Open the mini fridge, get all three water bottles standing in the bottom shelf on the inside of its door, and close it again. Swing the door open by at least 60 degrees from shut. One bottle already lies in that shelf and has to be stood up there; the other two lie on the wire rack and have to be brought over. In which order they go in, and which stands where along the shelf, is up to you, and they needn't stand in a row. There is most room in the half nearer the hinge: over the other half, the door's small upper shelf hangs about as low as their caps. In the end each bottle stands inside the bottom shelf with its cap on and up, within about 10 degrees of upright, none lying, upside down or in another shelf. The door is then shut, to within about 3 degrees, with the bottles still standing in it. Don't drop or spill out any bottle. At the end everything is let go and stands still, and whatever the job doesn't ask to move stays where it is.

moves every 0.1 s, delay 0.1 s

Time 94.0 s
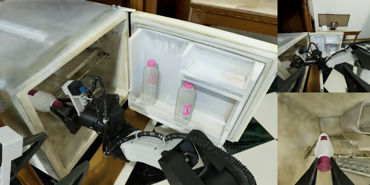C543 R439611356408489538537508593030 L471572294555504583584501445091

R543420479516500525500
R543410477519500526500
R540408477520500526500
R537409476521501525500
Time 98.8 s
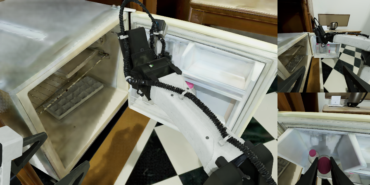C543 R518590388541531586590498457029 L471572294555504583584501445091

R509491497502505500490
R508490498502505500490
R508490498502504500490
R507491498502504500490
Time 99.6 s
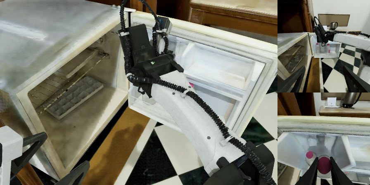C543 R521588387546530584588499452029 L471572294555504583584501445091

hold
hold
R501507503498500501490
R503513505497501503490
R505525509494503504490
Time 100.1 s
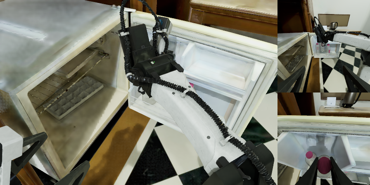C543 R522589388547531583587499451029 L471572294555504583584501445091

R506534511491503506490
R504539512490503507490
R503541510490503507490
R500537507491502507490
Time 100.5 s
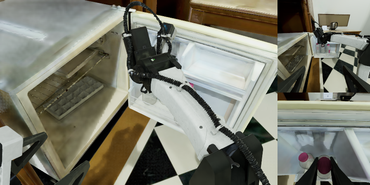C543 R525597391551537577584499445029 L471572294555504583584501445091

R499532505493501506490
R497526502495501505490
R497521500497501504490
R497520499497500503490
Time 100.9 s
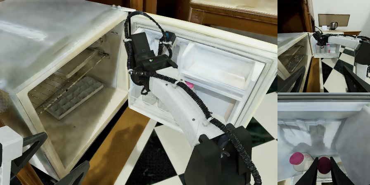C543 R526605393552543574581500442030 L471572294555504583584501445091

R497521498496500502490
R497521498496499501490
R497520498495499500490
R497520498495498500516
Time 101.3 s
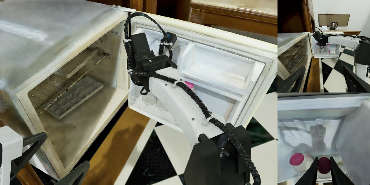C543 R526606393553543573580503441030 L471572294555504583584501445091

R497517498496498500516
R497517498496498500512
R498520496493498499500
R498521495492498498500
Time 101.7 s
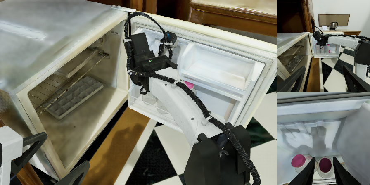C543 R526605394553542574580505440044 L471572294555504583584501445091

R498519495493498498500
R498516495493498499500
R498511496495498499500
R497506497496498500500
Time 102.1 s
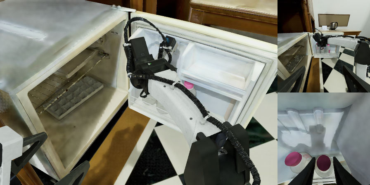C543 R526609394553544572580502440044 L471572294555504583584501445091

R497504498497498500500
R498504498
R499502499
hold
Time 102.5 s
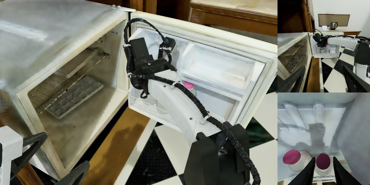C543 R526610393552546572581500441044 L471572294555504583584501445091

hold
hold
hold
R498497492
R495494485
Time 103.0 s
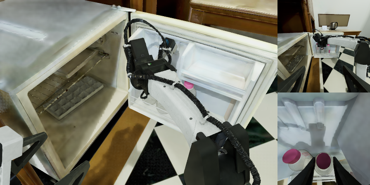C543 R526611393552546572581500441044 L471572294555504583584501445091

R489487465
R484480448
R488474435504499499508
R498471431507499497508
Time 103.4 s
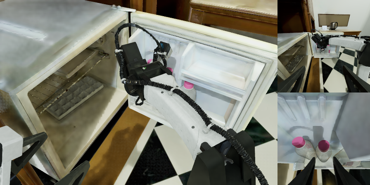C543 R518608380547548574584501446048 L471572294555504583584501445091

R517471439512495494523
R529470449517490492519
R542469458521485491529
R546461466526482492520
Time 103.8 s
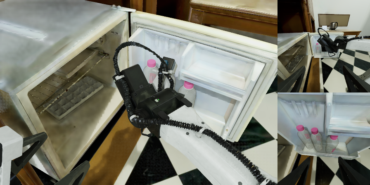C543 R523605360541542581589499455075 L471572294555504583584501445091

R552461474524483494515
R554464479521483495505
R549472485516484495500
R541480488512483495500
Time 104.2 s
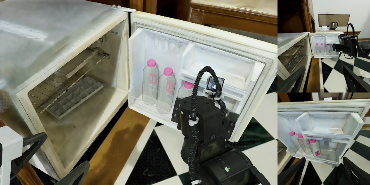C543 R547599345536524590592503462093 L471572294555504583584501445091

R529485492509481495500
R522486494508480495500
R516487496507479495500
R515486496508478495500
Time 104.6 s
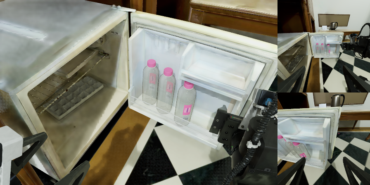C543 R567598337536519591593504463093 L471572294555504583584501445091

R519483497509477494500
R524481498510477493500
R534481511510474493500
R543481520511471492500
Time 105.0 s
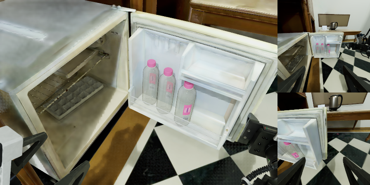C543 R582598332531517594594507467093 L471572294555504583584501445091

R545476537512470490500
R544466546513472486500
R540460555514473483500
R540456558515476482500
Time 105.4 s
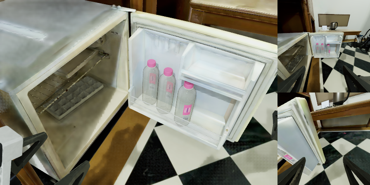C543 R602603342511516598597518487093 L471572294555504583584501445091

R537463564514477484500
R535472567512478487500
R516477572510479490500
R499480575509479492500
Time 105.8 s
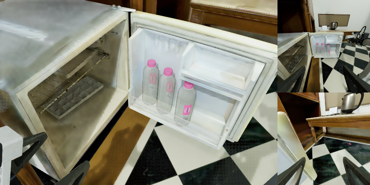C543 R618598362492508599599510508093 L471572294555504583584501445091

R483483569508481494500
R480485562507483495500
R486490544505489497500
R492492531504492497500
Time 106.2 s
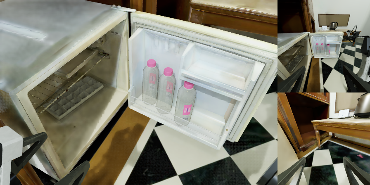C543 R615595384474504596596505526093 L471572294555504583584501445091

R497495516503495498500
R500497509503497499500
R501500506502497499500
R501500506502497499500
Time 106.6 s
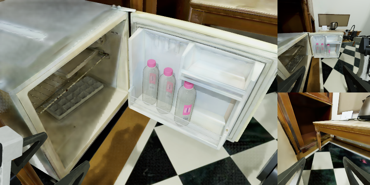C543 R614593389471502596596504529093 L471572294555504583584501445091

R501500506502497499500
R501500506502497499500
R500500505502498499500
R498498503502498498500
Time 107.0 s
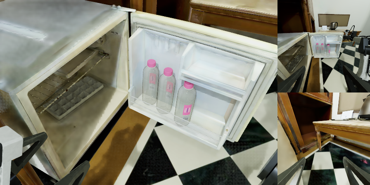C543 R614594390470502595595505530093 L471572294555504583584501445091

R498495501502499498500
R498495500
R500498500
hold
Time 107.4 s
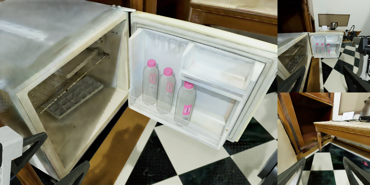C543 R614593390469501595595502531093 L471572294555504583584501445091

hold
hold
R492501493
R483501486
R475502472500499500500
